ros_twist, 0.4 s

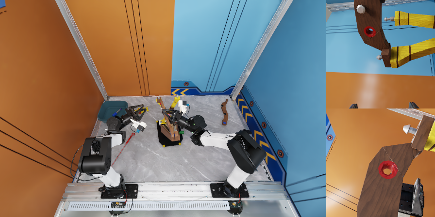R 334 50 297, 40 87 27, 38 11 -92, 30. L 378 174 278, 53 -81 23, 23 -13 -96, 48. Camera -129 51 876, 64 1 -76, 0 -100 -1

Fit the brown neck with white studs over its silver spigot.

right_twist: {linear: {x: -0.002, y: -0.001, z: -0.011}, angular: {x: 0.01, y: -0.06, z: 0.01}}
right_gripper: {position: 0.000}
left_twist: {linear: {x: 0.000, y: 0.000, z: 0.000}, angular: {x: 0.00, y: 0.00, z: 0.00}}
left_gripper: {position: 0.047}
